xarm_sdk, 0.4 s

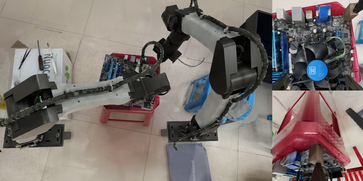R 289 -180 503, -25 22 -94, -70 -71 2, 0. L 187 -79 522, 40 -10 -91, -26 -97 -1, 93. Camera -6 -1 1219, 23 -10 -97, -3 -99 10
right.set_servo_cartesian([288.8, -180.5, 503.4, 179.0, 19.4, -44.8])
right.set_gripper_position(0)
left.set_servo_cartesian([187.4, -79.3, 522.4, -179.6, -24.6, -15.3])
left.set_gripper_position(845)

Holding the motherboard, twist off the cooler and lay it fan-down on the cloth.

right.set_servo_cartesian([290.2, -181.3, 486.5, 179.2, 18.5, -44.2])
left.set_servo_cartesian([191.8, -81.9, 509.8, -179.7, -24.4, -15.2])
left.set_gripper_position(850)
